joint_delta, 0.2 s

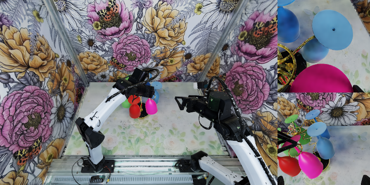R joints 21 52 75 -47 -5 17, 252 -190 388, 82 42 -38, 32 -90 -31, 93. L joints -40 104 119 -62 4 -21, 351 -9 323, 48 -49 -73, -44 -85 28, 74. Camera -128 50 878, 65 0 -76, 0 -100 0

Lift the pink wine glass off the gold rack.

L512478502505517508459
